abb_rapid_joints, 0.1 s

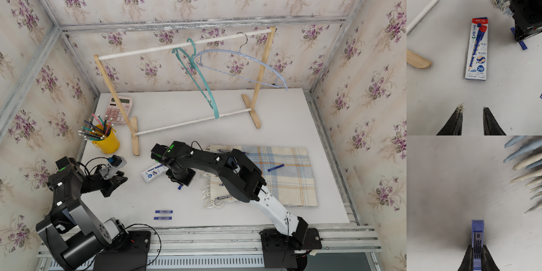R joints 60 139 113 -65 0 90, 231 94 13, 0 -1 -100, -50 -86 1, 10. L joints 37 70 38 -56 46 86, 214 315 110, 46 -55 -70, -77 -64 0, 24. Camera -129 -7 923, 54 1 -84, -1 -100 -2
T_ROB_R: MoveAbsJ [59.7,138.6,112.9,-65.2,-0.1,90.1], vmax, fine, tool0;
T_ROB_R: g_MoveTo 9.9;
T_ROB_L: MoveAbsJ [36.9,70.3,38.1,-55.7,45.6,86.0], vmax, fine, tool0;
T_ROB_L: g_MoveTo 24.3;

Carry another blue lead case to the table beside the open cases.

T_ROB_R: MoveAbsJ [59.7,138.6,112.9,-65.3,-0.1,90.1], vmax, fine, tool0;
T_ROB_R: g_MoveTo 22.3;
T_ROB_L: g_MoveTo 25.5;
